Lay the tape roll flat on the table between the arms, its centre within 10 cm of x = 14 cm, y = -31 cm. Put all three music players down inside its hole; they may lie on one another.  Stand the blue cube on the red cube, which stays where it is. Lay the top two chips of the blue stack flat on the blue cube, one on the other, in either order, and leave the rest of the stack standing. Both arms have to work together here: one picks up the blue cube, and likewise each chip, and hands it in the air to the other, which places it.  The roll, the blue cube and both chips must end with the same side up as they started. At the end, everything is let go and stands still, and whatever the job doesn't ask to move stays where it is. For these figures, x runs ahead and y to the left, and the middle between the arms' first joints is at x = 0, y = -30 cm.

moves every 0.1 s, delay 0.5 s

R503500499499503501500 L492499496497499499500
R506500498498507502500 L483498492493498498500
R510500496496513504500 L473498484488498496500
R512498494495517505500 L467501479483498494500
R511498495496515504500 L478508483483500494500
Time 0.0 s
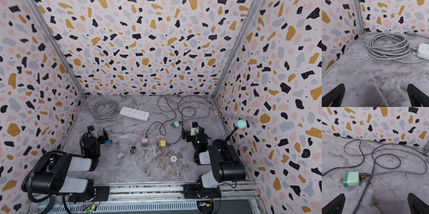C549 R554696376488525596599492515096 L397695365468525591595506532097

R515501495495518504495 L483517478478502493495
R517503494494521505495 L484522472474502492495
R515500495495519504491 L483514473478501493491
R518495496497521505491 L484508470479501493491
R520496495496522505491 L487510466478501491491
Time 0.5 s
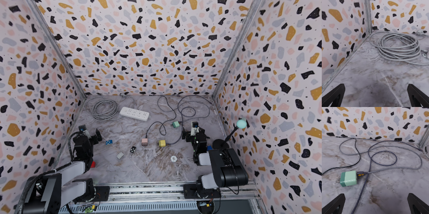C549 R555695374496528596600494506096 L387690360463530588593504537097

R518497494496520505491 L488509467480501492491
R518497492496521505491 L491506464481501492491
R519498490496522505491 L493507461480501491491
R518498491496520504491 L493504463482501492491
R519497489497520504491 L495502461483501492491
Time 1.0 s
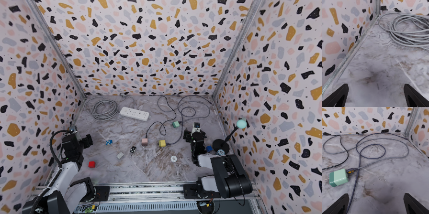C549 R560697371515536592599499484082 L377694349464555575592505540083

R519496487497521504491 L498503458483502491491
R517495487498520503491 L499502458484502491491
R516494486498521503494 L501500457484502491491
R517495484498521502500 L503500456484503490491
R517494482498521502500 L504501454484502489491
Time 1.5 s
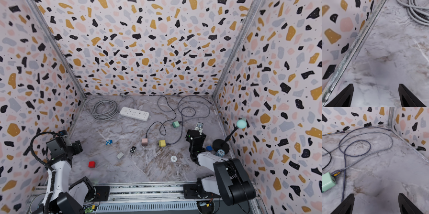C549 R565698368533543584593502463065 L371695336467573560590505544067

R517494481498522501500 L504500453484502489491
R516493481499522500500 L506499453485503489494
R516494480499522499500 L506498453486503489500
R514496483499517499500 L507497467490504492500
R515498482498517498500 L508496468490504491500
